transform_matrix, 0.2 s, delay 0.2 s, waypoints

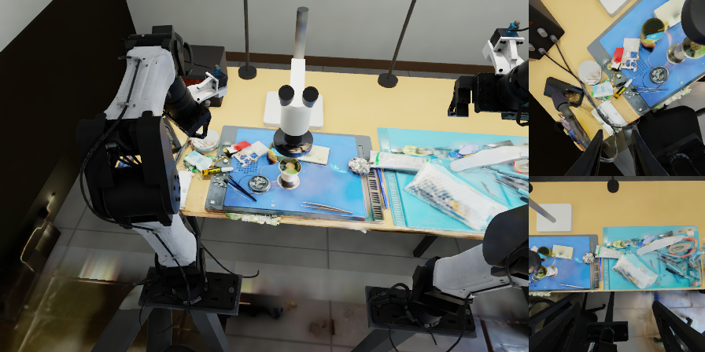R 270 -288 305, 47 -1 -88, -1 -100 1, 95. L 301 265 180, 27 -12 -96, -62 -78 -8, 38. Camera -236 63 722, 61 5 -79, 9 -100 0
right matrix: 0.881 -0.006 0.474 0.270 -0.002 -1.000 -0.009 -0.288 0.474 0.007 -0.881 0.305; gripper: 0.095
left matrix: 0.732 -0.625 0.271 0.301 -0.619 -0.776 -0.116 0.265 0.283 -0.083 -0.956 0.180; gripper: 0.038

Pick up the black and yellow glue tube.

left matrix: 0.257 -0.964 0.064 0.322 -0.956 -0.263 -0.130 0.257 0.142 -0.027 -0.990 0.068; gripper: 0.032
